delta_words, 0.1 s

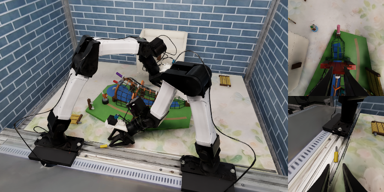R -137 675 551, -83 50 -24, -27 1 96, 30. L 96 565 809, 49 87 -2, -4 0 -100, 26. Camera 704, 0 62 79, 100 0 0

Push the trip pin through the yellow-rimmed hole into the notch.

R right 0 tipaway 0 close 1 L up 3 tipaway 0 close 2
